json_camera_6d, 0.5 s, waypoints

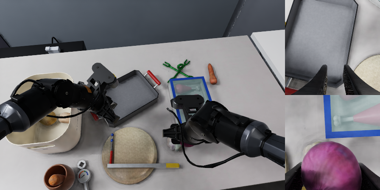R 136 124 568, 0 33 94, 100 -3 1, 65. L -101 25 583, 36 11 93, 71 61 -35, 20. Camera 639, 0 -53 -85
{"right": {"position": [0.136, 0.124, 0.568], "rotation": [-0.028, -0.944, 0.329, 1.000, -0.027, 0.007], "gripper": 0.065}, "left": {"position": [-0.101, 0.025, 0.583], "rotation": [0.601, -0.788, -0.136, 0.714, 0.606, -0.352], "gripper": 0.020}}

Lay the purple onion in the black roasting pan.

{"right": {"position": [0.036, 0.006, 0.617], "rotation": [0.015, -0.938, 0.345, 1.000, 0.009, -0.019], "gripper": 0.059}, "left": {"position": [-0.208, 0.050, 0.494], "rotation": [0.399, -0.906, -0.142, 0.879, 0.422, -0.222], "gripper": 0.020}}
